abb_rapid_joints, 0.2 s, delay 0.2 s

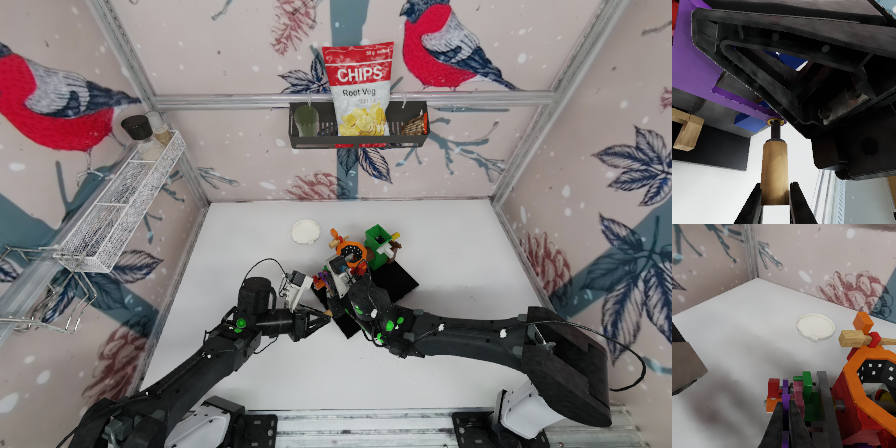R joints 59 97 53 24 22 6, 305 78 166, 76 56 -33, 59 -81 0, 5. L joints -18 66 23 5 53 -16, 220 95 126, 21 -91 -37, -59 -41 69, 17. Camera -51 62 798, 65 0 -76, -1 -100 -1
T_ROB_R: MoveAbsJ [59.0,97.3,52.8,24.3,22.2,6.4], vmax, fine, tool0;
T_ROB_R: g_MoveTo 5.5;
T_ROB_L: MoveAbsJ [-17.7,65.9,23.1,5.5,53.2,-16.4], vmax, fine, tool0;
T_ROB_L: g_MoveTo 17.4;

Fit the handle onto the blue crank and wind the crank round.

T_ROB_R: MoveAbsJ [58.9,96.7,52.3,23.8,22.4,6.3], vmax, fine, tool0;
T_ROB_R: g_MoveTo 0.0;
T_ROB_L: MoveAbsJ [-18.4,66.5,23.2,6.6,53.2,-17.1], vmax, fine, tool0;
T_ROB_L: g_MoveTo 0.0;
